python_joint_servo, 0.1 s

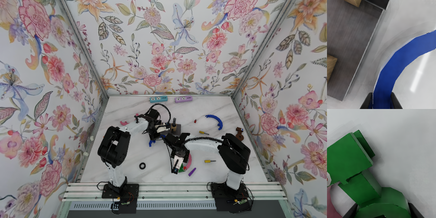R joints 56 107 68 -51 0 -103, 178 -37 16, 0 -1 -100, 35 94 -1, 54. L joints -26 106 70 -42 13 43, 320 104 47, 10 -30 -95, -95 -32 1, 18. Camera -128 70 892, 63 -1 -77, -1 -100 0
right.servo_j([0.986, 1.863, 1.180, -0.896, 0.006, -1.800])
right.gripper.move(0.054)
left.servo_j([-0.459, 1.843, 1.223, -0.738, 0.233, 0.756])
left.gripper.move(0.018)

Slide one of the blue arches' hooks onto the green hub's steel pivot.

right.servo_j([0.987, 1.858, 1.178, -0.887, 0.006, -1.799])
right.gripper.move(0.013)
left.servo_j([-0.482, 1.864, 1.221, -0.680, 0.241, 0.720])
left.gripper.move(0.000)
